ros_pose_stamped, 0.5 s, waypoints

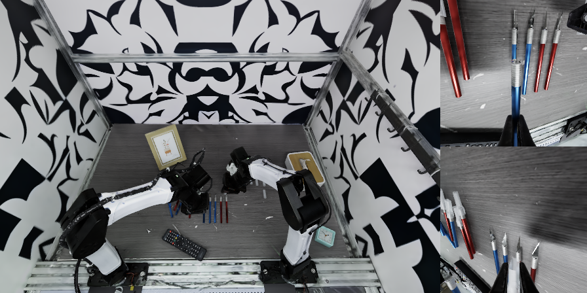R 302 -81 48, -2 49 -87, -3 -87 -49, 11. L 203 8 80, 1 -32 -95, 1 -95 32, 7. Camera -121 -45 885, 63 -2 -78, -2 -100 1
right_pose: {position: {x: 0.3024, y: -0.0805, z: 0.0480}, orientation: {x: -0.967, y: 0.014, z: 0.013, w: 0.256}}
right_gripper: {position: 0.0108}
left_pose: {position: {x: 0.2031, y: 0.0076, z: 0.0802}, orientation: {x: 0.987, y: 0.006, z: 0.003, w: 0.163}}
left_gripper: {position: 0.0069}

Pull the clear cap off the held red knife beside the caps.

right_pose: {position: {x: 0.3033, y: -0.1678, z: 0.0558}, orientation: {x: -0.994, y: 0.004, z: 0.005, w: 0.112}}
right_gripper: {position: 0.0003}
left_pose: {position: {x: 0.2202, y: 0.0154, z: 0.0537}, orientation: {x: 1.000, y: 0.001, z: -0.002, w: -0.001}}
left_gripper: {position: 0.0000}
